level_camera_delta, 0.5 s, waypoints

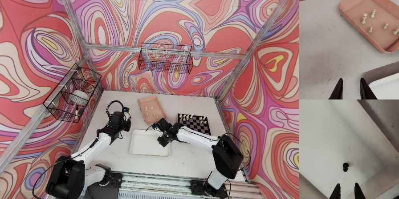R 106 814 330, -18 97 18, 71 0 71, 19. L -133 748 440, 24 66 71, 95 0 -32, 22. Camera 882, 2 76 65, 100 -3 0

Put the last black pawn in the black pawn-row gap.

R491530504500501500499 L500500500500500500501
